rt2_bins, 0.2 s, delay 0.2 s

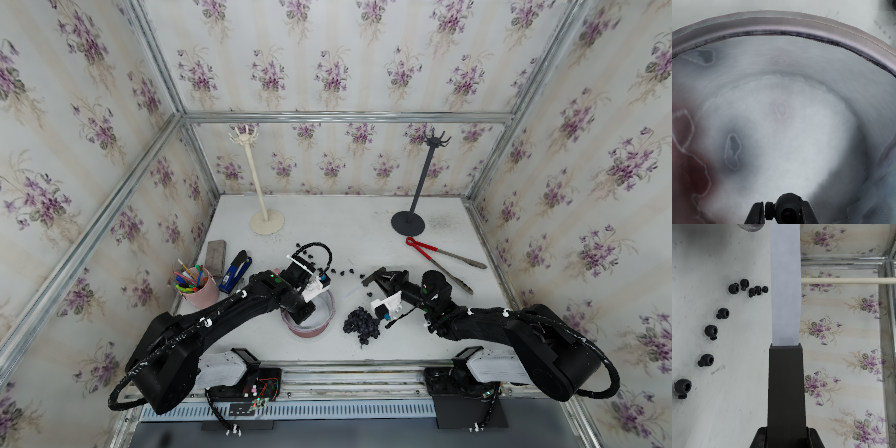R 263 -78 131, 60 77 -22, 16 16 98, 17. L 186 140 70, 19 -25 -95, -79 -62 1, 19. Camera -159 62 874, 65 -1 -76, -1 -100 1

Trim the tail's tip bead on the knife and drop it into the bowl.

0 128 128 128 128 128 128 255 130 128 139 128 128 127 155
